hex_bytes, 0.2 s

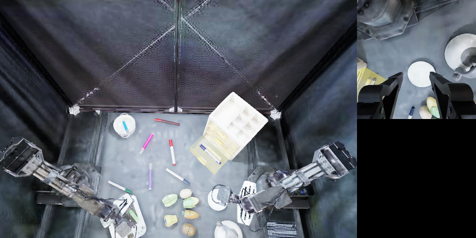R 289 941 84, 10 99 11, -28 13 -95, 41. L -195 1042 60, 34 94 0, 71 -26 65, 13. Camera 1134, 2 90 44, 100 -3 0

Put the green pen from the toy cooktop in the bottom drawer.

8008008008008008005328018008067F680A800FFF
